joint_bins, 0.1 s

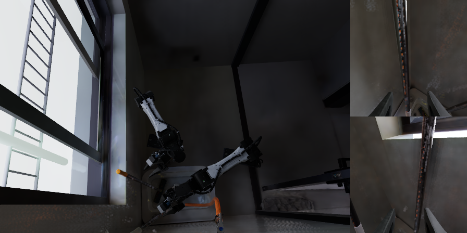R joints 41 33 28 -33 76 44, 211 -263 877, 78 -61 -15, -63 -77 -11, 39. L joints -49 99 86 -12 -6 -2, 366 -157 923, 67 -61 -42, -67 -74 -2, 47. Camera 333 -103 2117, -33 -6 -94, -19 98 0

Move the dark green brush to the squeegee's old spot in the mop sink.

128 128 128 127 128 129 106 128 128 127 129 128 128 128
